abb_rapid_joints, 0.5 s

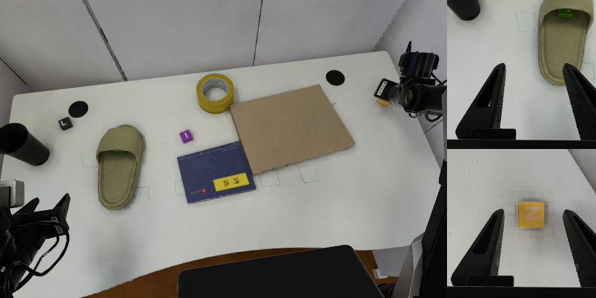R joints -18 133 -83 -5 -9 15, 504 -524 54, 52 -36 -77, -57 -82 0, 59. L joints 6 73 -21 -18 -5 3, 289 346 189, 76 0 -65, 0 -100 0, 59. Camera 109 23 770, 38 -6 -92, -15 -99 0
T_ROB_R: MoveAbsJ [-18.0,133.5,-83.0,-4.9,-8.7,14.9], vmax, fine, tool0;
T_ROB_R: g_MoveTo 59.1;
T_ROB_L: MoveAbsJ [5.9,73.2,-21.5,-17.5,-4.6,3.1], vmax, fine, tool0;
T_ROB_L: g_MoveTo 58.7;

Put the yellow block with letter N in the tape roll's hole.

T_ROB_R: MoveAbsJ [-17.9,138.6,-83.4,-9.4,-9.1,15.4], vmax, fine, tool0;
T_ROB_R: g_MoveTo 58.1;
T_ROB_L: MoveAbsJ [5.9,73.1,-21.5,-17.5,-4.6,3.1], vmax, fine, tool0;
T_ROB_L: g_MoveTo 60.2;
